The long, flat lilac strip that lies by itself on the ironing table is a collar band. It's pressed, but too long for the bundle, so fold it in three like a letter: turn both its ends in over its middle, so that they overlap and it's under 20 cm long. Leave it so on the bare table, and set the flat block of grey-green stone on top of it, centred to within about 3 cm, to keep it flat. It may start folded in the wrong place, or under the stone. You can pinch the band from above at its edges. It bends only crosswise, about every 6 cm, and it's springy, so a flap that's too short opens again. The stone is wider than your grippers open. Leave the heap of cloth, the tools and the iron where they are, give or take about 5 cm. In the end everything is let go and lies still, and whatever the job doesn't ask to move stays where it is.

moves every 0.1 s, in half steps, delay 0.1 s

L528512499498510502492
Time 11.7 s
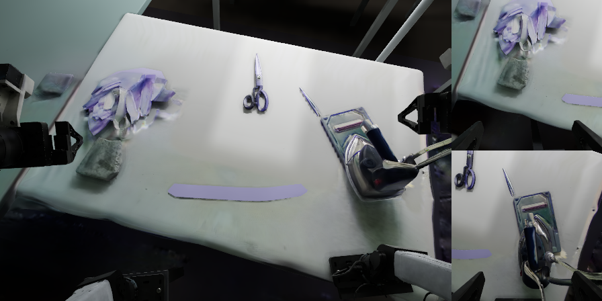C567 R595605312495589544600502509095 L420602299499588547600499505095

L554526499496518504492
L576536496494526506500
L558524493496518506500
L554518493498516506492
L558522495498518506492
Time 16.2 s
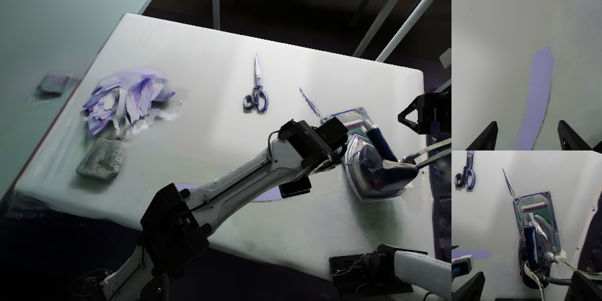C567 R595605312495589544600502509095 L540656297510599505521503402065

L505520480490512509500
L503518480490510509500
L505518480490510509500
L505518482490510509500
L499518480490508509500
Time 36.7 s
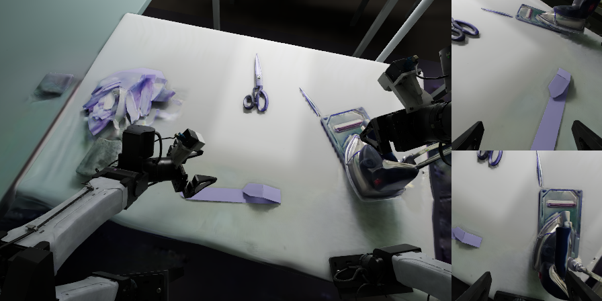C567 R577614307488592536594499533080 L488653306582551524541474412094

R444522495502482494492 L448508505481484521500
R424530490500476494495 L433506511479480523500
R446524495500484496500 L450504507485484519500
R448526499500484496492 L450504503483486519500
R440532499500482494492 L448506503481484521500
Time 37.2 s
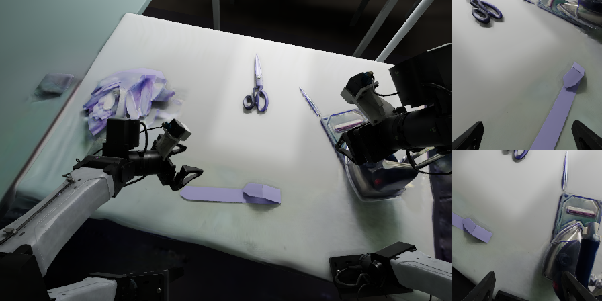C567 R564619305485593534588497547069 L477653309574562526553471421094

R422540494496474492500 L435504511479480523500
R442532497498482494500 L450506505483484519500
R444530499498484494500 L448512501481484519500
R440530497500482494500 L444518501477484521500
R422538492498474494500 L433514509475480523500
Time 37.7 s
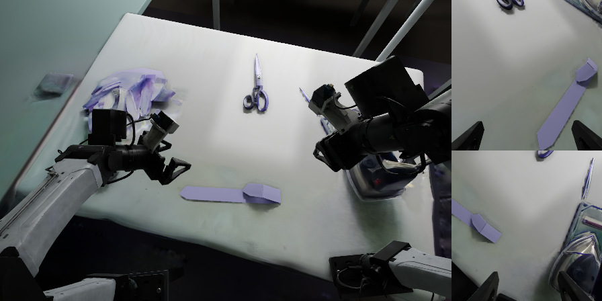C567 R553624303484594529580496560065 L468652312565570529564471429094

R442532497498482496500 L450516505479486519500
R444532497498482496500 L450522499477486519500
R438532495498480494500 L446522499473484521500
R421538488496472494500 L432520507473480523500
R438528493498478494500 L448518503477484519500
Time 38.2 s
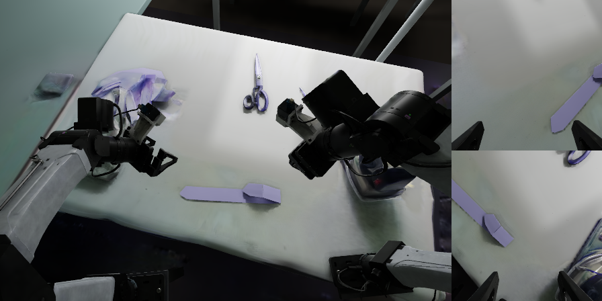C567 R538632300483596522569495573065 L456651316553580528575472440094

R436522499500478498500 L448520497477484519500
R430516498502476500500 L444520497473482521500
R412524494502470498500 L432518505471478523500
R432520495500476498500 L446518501475480519500
R434522495500474498500 L446520497475480519500
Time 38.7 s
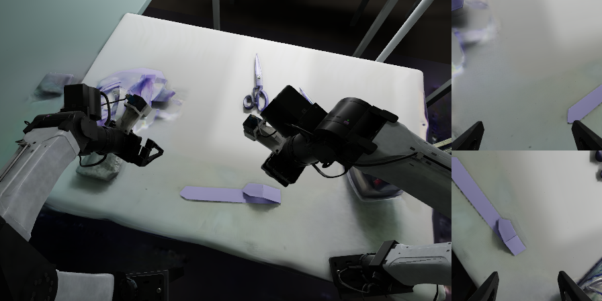C567 R527637298484597517558495581065 L447651320542587527582476449094

R430522494500472498500 L444520493471478519500
R414528490498468498500 L432518503471474521500
R432524491498474498500 L446518499475480517500
R434526489498474498500 L446520495473480517500
R431526486496472498500 L444520493471478519500
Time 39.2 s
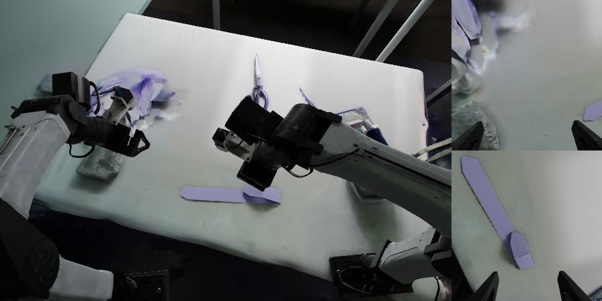C567 R515643297485598513545495589065 L436652322531592523590480460094

R415532484496466498500 L432520501469474520500
R435530483496472498500 L446518493475478517500
R439534481494472496500 L446520491473478519500
R435532483494470496500 L444520489471478519500
R423534482494468496500 L436518499471476521500
